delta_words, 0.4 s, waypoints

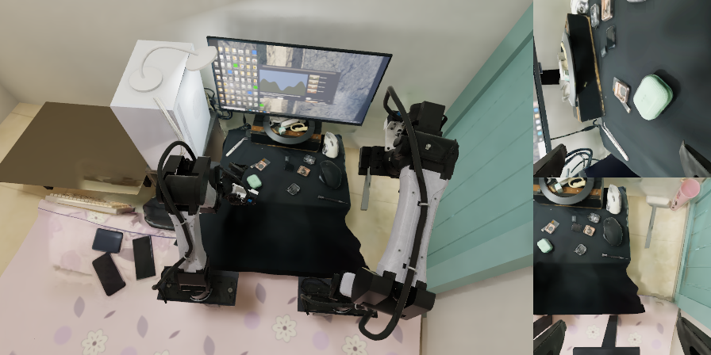R 286 637 385, 4 89 45, 100 0 -8, 92. L -77 971 529, 53 58 62, -26 81 -53, 92. Camera 1062, 1 88 48, 100 -1 0

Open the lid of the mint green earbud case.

L right 9 down 12 away 9 tipaway 4 cw 7 tipleft 2
